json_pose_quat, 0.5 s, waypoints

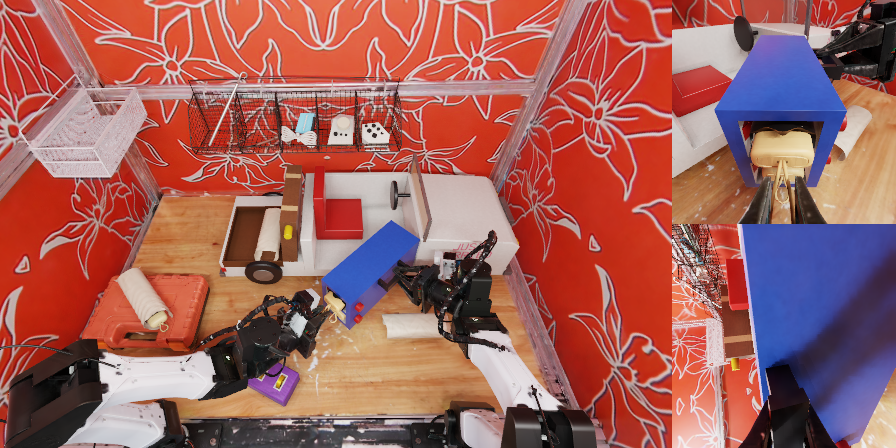R 309 -193 179, 64 71 -28, -20 -20 -96, 21. L 225 -16 157, 68 -69 -27, -71 -70 0, 17. Camera -127 -54 874, 65 1 -76, 0 -100 -1
{"right": {"position": [0.309, -0.193, 0.179], "rotation": [0.561, -0.745, 0.293, -0.211], "gripper": 0.021}, "left": {"position": [0.225, -0.016, 0.157], "rotation": [0.234, 0.734, -0.306, 0.559], "gripper": 0.017}}

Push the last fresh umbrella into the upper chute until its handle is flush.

{"right": {"position": [0.307, -0.194, 0.180], "rotation": [0.567, -0.743, 0.286, -0.210], "gripper": 0.000}, "left": {"position": [0.236, -0.036, 0.146], "rotation": [0.229, 0.739, -0.325, 0.543], "gripper": 0.016}}
